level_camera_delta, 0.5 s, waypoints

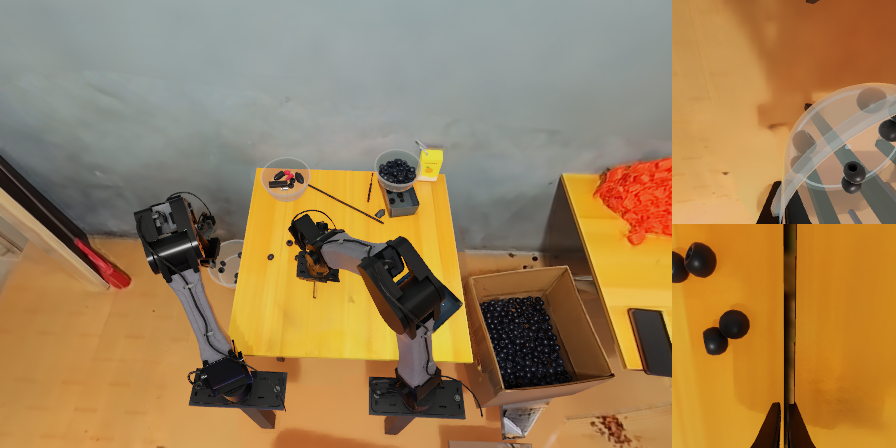R -53 981 483, -15 96 25, 99 16 -2, 7. L -355 1068 555, 16 99 -2, 99 -16 -2, 3. Camera 1000, 0 84 54, 100 0 0

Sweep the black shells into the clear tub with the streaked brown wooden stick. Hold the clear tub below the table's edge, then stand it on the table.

R480503504501500502493 L500500500500500500497
